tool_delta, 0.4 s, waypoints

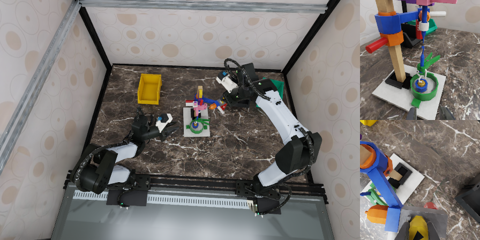R 202 753 513, -36 84 40, 77 2 63, 18. L -25 835 410, 89 23 39, 41 0 -91, 26. Camera 978, 0 89 47, 100 0 0

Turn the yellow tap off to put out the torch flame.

R497493499518500472482 L500500500500500500501
